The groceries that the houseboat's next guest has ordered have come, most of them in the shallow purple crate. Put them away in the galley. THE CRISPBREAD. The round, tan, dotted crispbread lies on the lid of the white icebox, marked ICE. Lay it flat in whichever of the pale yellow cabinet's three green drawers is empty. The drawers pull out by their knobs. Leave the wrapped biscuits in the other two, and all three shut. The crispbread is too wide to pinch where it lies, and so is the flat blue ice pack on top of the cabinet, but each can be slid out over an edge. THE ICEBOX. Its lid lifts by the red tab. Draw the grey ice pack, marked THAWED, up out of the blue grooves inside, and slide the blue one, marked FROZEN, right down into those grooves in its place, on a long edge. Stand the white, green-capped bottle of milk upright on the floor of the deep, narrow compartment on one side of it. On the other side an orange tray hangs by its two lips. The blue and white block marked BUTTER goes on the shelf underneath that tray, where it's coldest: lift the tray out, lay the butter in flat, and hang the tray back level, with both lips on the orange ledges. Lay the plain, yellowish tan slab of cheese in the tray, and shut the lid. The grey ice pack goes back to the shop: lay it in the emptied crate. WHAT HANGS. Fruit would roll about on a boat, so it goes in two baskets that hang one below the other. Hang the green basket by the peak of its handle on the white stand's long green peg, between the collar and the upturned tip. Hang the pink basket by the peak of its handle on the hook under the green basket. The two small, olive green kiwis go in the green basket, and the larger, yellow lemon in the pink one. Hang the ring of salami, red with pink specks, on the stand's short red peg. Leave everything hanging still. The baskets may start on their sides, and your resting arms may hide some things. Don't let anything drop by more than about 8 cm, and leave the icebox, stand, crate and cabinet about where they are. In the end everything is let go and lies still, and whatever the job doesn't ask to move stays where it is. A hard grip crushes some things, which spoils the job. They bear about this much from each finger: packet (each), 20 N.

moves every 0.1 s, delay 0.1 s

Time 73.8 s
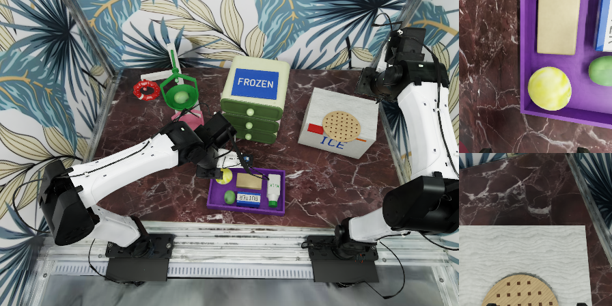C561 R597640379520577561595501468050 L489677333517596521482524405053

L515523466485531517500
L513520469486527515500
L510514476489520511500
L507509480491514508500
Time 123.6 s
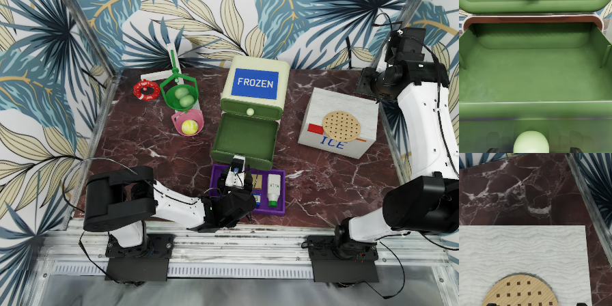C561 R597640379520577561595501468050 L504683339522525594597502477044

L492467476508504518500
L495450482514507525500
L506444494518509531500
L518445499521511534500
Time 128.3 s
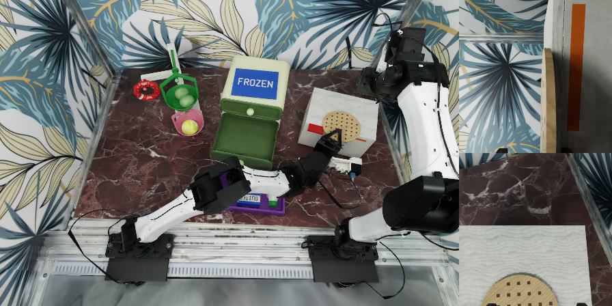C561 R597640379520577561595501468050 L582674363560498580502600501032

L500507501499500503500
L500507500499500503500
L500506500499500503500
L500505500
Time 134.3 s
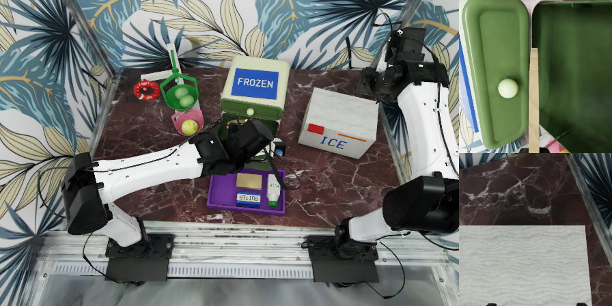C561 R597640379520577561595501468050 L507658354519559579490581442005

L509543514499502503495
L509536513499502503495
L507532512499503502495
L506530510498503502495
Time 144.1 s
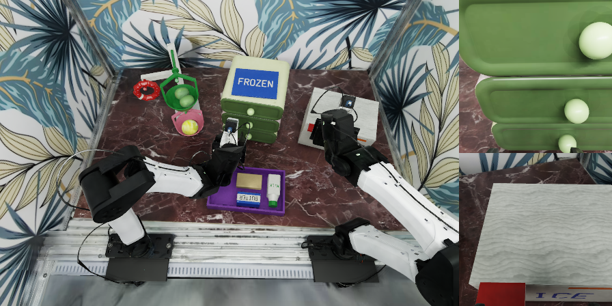C561 R572664361527551582595499469064 L498676365520528594598501479044

R479513482520507500500 L413511463486493507500
R488507489514506500500 L416513465484495507500
R490508491509504499500 L419516465482498507500
R497504495506504500500 L423517468481500506500
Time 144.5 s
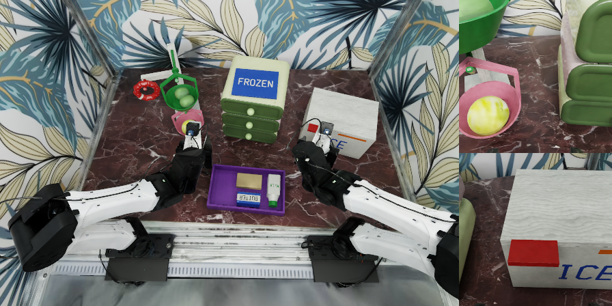C561 R562672354528538588596499471064 L468668356512532594599499488044

R501501497504504500500 L428520469480503506500
R504498499503504501500 L433518475481505506500
R503499499503503500500 L437516478482506505500
R503500498502502500500 L442510485484505503500
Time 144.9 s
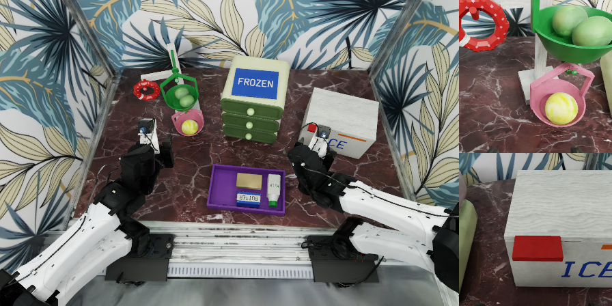C561 R562673354529536589595501469064 L438663353501537593600500499044

R503500498 L447499490488504501500
R502501498 L461496494491504499500
L471498497493504498500
L485503498493504497500
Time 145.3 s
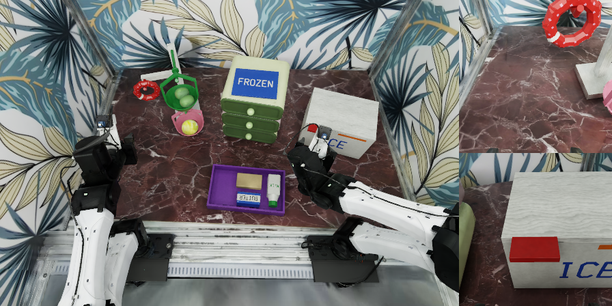C561 R562672353530535589595501468064 L416658353491543590600504509044

L489504497495502497500
L498504497496502497500
L503504496498502497500
L507505496498503496500
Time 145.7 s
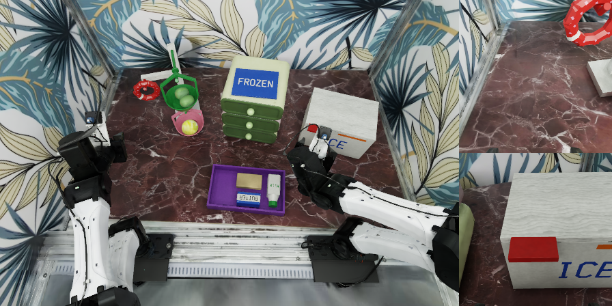C561 R563672353530535589595501467064 L411658353490546588600504509044

L507505496498502496500
L506505496498502496500
L506505496498501496500
L505504496498501497500
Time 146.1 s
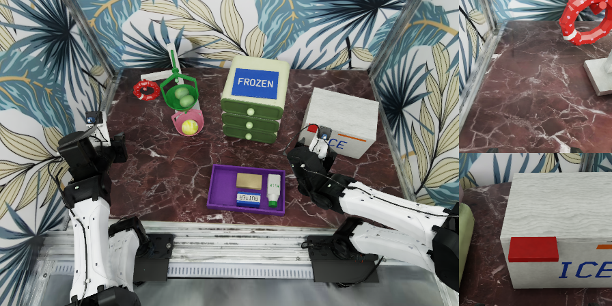C561 R563672353530535589595501467064 L412659353492547588600503507044

L503503497
L502502498
hold
hold
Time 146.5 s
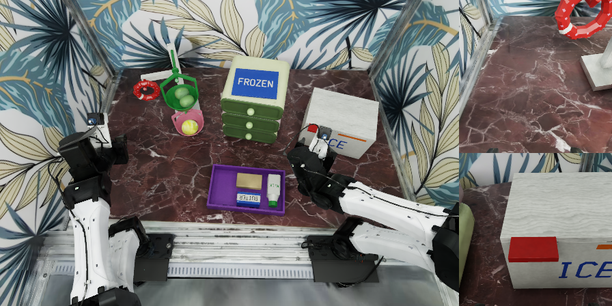C561 R563672353530535589595501467064 L413660352494548587600502506044

hold
hold
R499500518503498501500
R498500536505495503500
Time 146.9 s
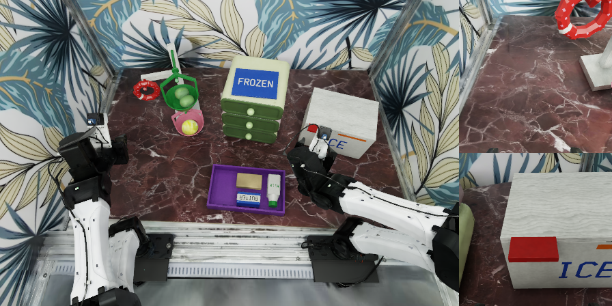C561 R562672354530534589595502468065 L413660352494548587600501506044

R502506543504496502500
R504508542503496501500
R503506531502497501500
R504506524500498500500
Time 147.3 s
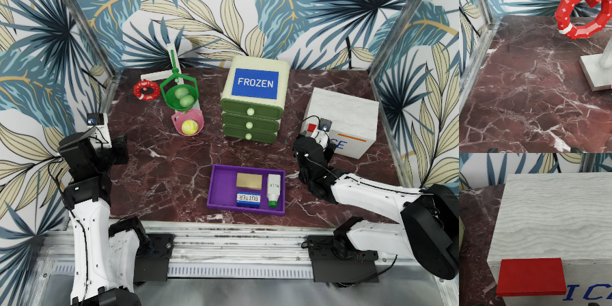C561 R566678364532535588594501466065 L413660352494548587600501507044

R501501515
R498497511
R496494509502497501500
R497494508
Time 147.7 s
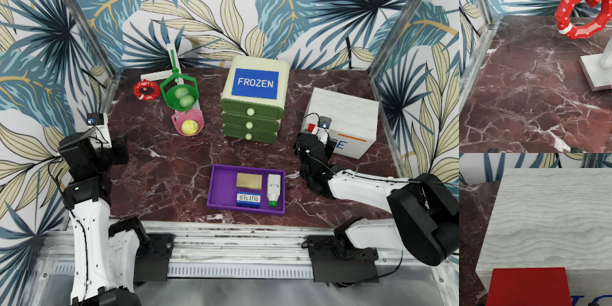C561 R567680366531535588594500467065 L413660352494548587600501507044

R498495507
R498496506
R498496506
R498496505
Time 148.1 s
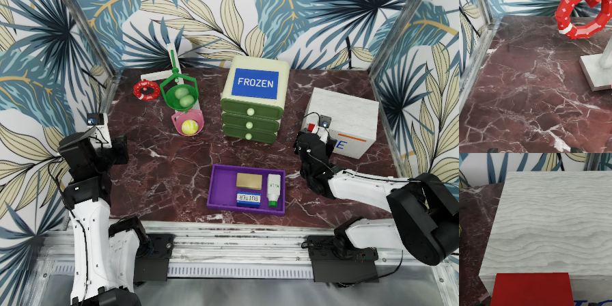C561 R567679367530535589595500468065 L413660352494548587600501507044

R499496504
R499497502
hold
hold
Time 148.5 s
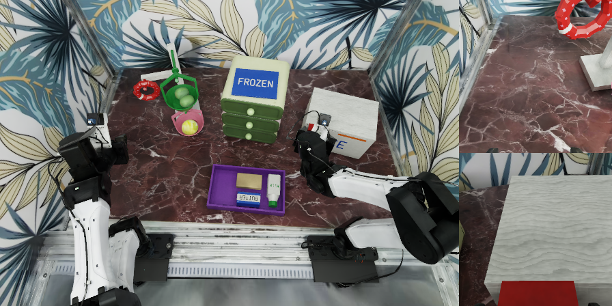C561 R567678368529534589595501468065 L413660352494548587600501507044

hold
R500500499500501500495
R500500499500501500495
R501501499500501500494
R502501499500501500494
R502501499500501500494
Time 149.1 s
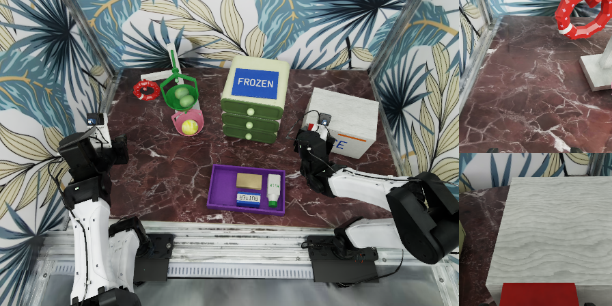C561 R567678368529534589595501468058 L413660352494548587600501507044

R501501499500501500494
R501501499500501500494
R502501499500501500494
R501501499500500500494
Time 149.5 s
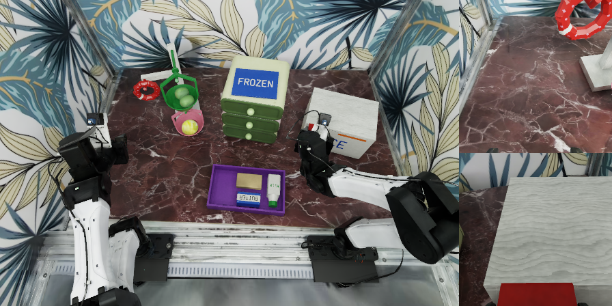C561 R567678368530534589595501468050 L413659352494548588600501507044

R500501499500500500495
R500501499500500500495
R502494498496500498507
R504487496491499497500
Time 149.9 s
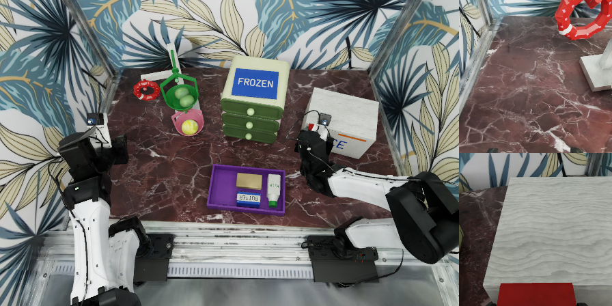C561 R567678368530534589595501468050 L413659352494548588600501507044

R504473500491499497500
R503462504493498498500
R503458509495498498500
R504454514497498498500
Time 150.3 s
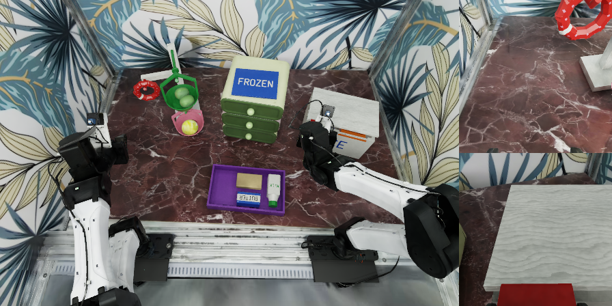C561 R567671369529540587595500468050 L413659352494548588600501507044

R505451519499498498500
R506450523500497498500
R507453526500497498500
R507458528499497498500
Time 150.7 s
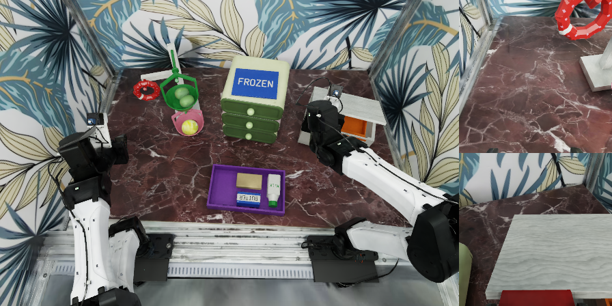C561 R569655376530542586594501467050 L413659352494548588600501507044

R507465530498496498500
R507469531497496498500
R508473534497496499500
R508475535496496499500
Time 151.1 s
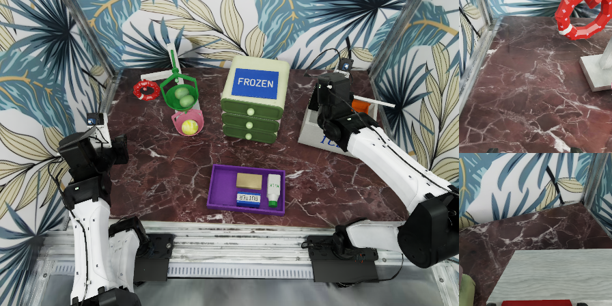C561 R573643385530542586594501466050 L413659352494548588600501507044

R508479537496496500500
R508482537496496500500
R508486538497497501500
R509489539497497501500
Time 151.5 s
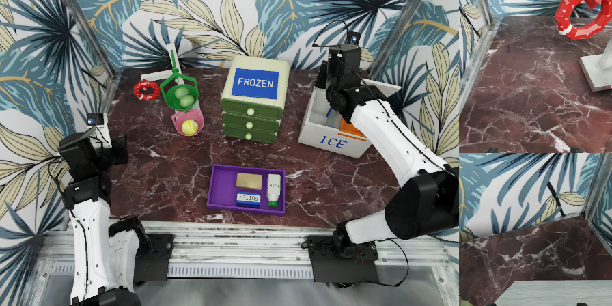C561 R576637396530544585594500467050 L413659352494548588600501507044

R509493541497497500500
R509495542497497501500
R509499540497497501500
R508501538498498501500
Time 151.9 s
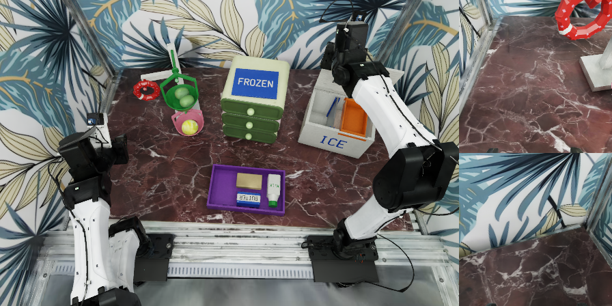C561 R581633409529546584594500467050 L413660352494548588600501507044

R506504531
R505505526
R504505521
R503505520
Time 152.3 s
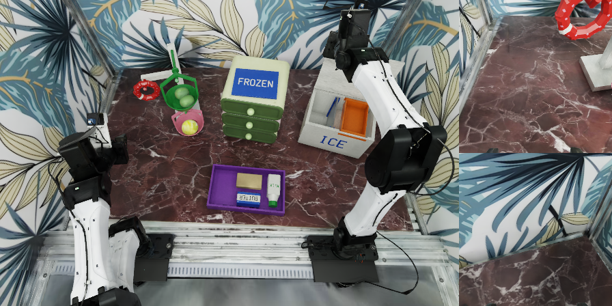C561 R585633419529547583594500467050 L413660352494548588600501507044

R501504514
R500504509
R498503505
R498503504
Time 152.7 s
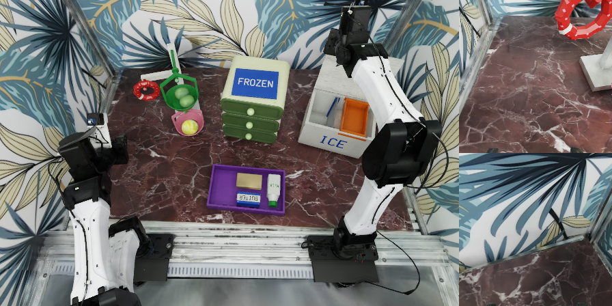C561 R585634422529547583594500467050 L413660352494548588600501507044

R498503504
R498503504
R498503504
R498502503
R499502502
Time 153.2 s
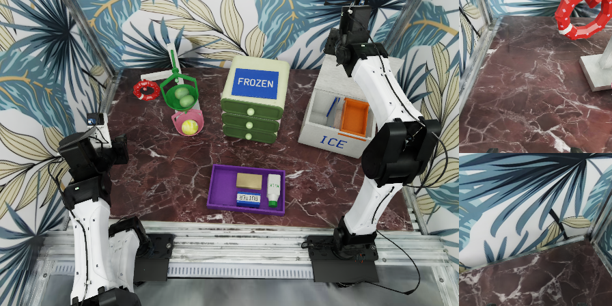C561 R586634423529547583594500467050 L413660352494548588600501507044

R498502501
R498502501
R498502500
R498502500
R498501500
R498502500
R498502500
R499501500
R499501500
hold
R499501500499500500516
R499501500499500500516
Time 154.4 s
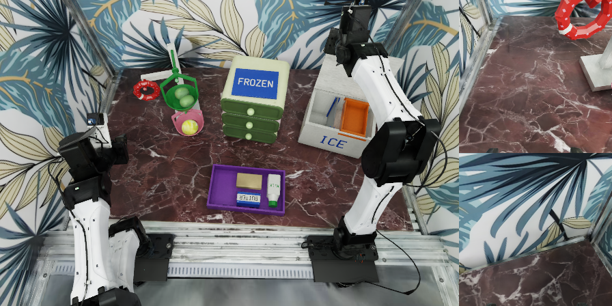C561 R585634423528547584595501468055 L413660352494548588600501507044

R500500499499501500510
R504495498
R505491497502503499500
R504491498502503499500
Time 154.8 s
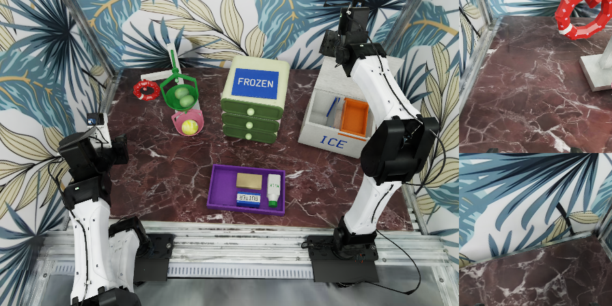C561 R584636423525549583595501470065 L413660352494548588600501507044

R504483494500503498500
R505473489497503498500
R500465476497503499500
R495468463496502500500
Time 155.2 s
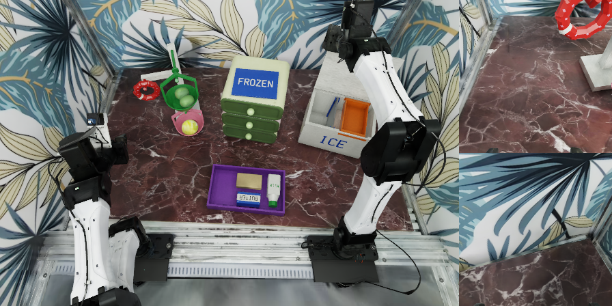C561 R585629422528548583595501468065 L413660352494548588600501507044

R494499451488501503500
R493513443484499506500
R501535440478499508500
R506556439473498510500
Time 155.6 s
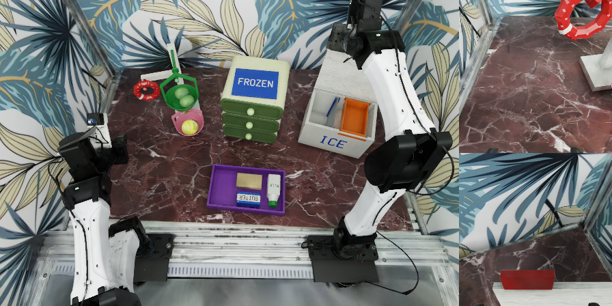C561 R584626408526557578595500468065 L413660352494548588600501507044

R510571441469499511500
R513575441467499511500
R512568444470500511500
R510559446473499511500
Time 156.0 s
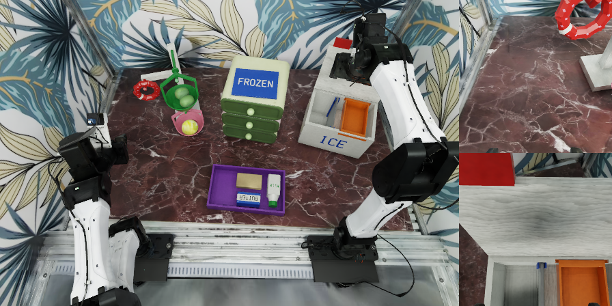C561 R589648393520581556595499468065 L413660352494548588600501507044

R507546455479500509500
R505535463483499507500
R502524472488499505500
R502517477491499504500
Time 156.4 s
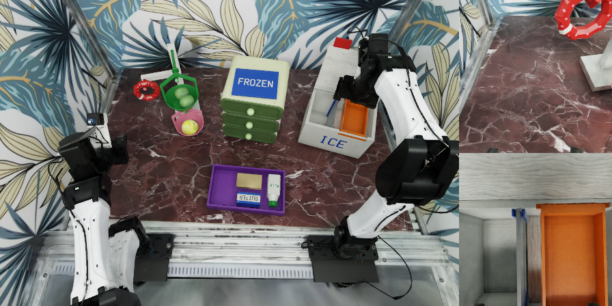C561 R592661383515591540594500466065 L413660352494548588600501507044

R500511483494499502500
R499507486496499502500
R498504488497498501500
R498504488497498501500
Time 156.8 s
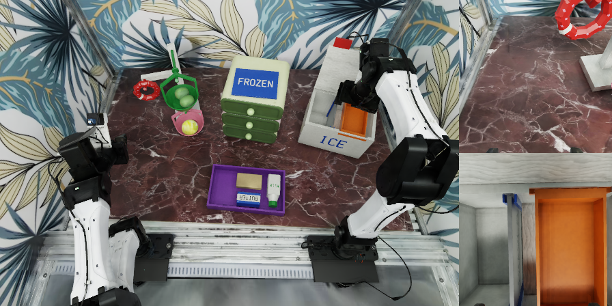C561 R592663381514592537594500466065 L413660352494548588600501507044

R498503489497499501500
R498503489498499501500
R498502491
R499501494
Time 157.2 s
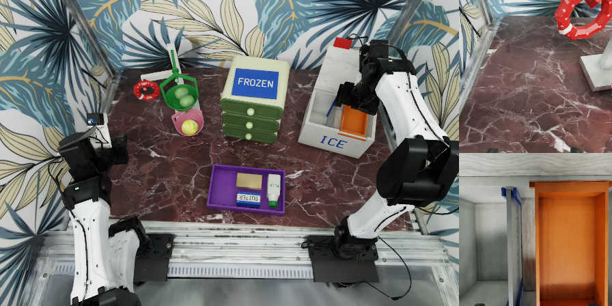C561 R592664379513593536594500466065 L413660352494548588600501507044

R500500498
R500501499
hold
hold
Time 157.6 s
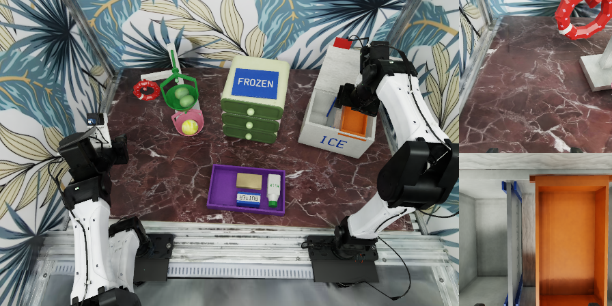C561 R592663378513593536594500467065 L413660352494548588600501507044

hold
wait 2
R500499500500500500492
R500499500500500500492
R500499500500500500484
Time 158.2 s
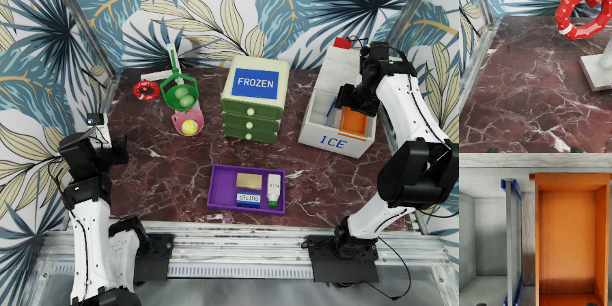C561 R592664378513593535594500467058 L413660352494548588600501507044

R500499501500500500484
R500499501500500500484
R500499501500500500484
R500499501500500500484
